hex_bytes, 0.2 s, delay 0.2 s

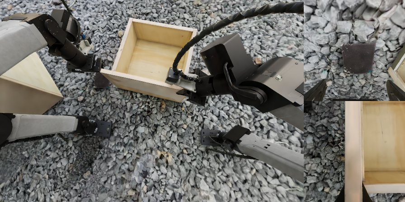R 84 403 119, -52 84 13, 25 0 97, 15. L -294 471 238, 0 100 0, 100 0 -5, 93. Camera 557, -5 98 20, 100 5 0

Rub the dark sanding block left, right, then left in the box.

81B7EC81B8267FF7C2FFF7E481388B800800800000
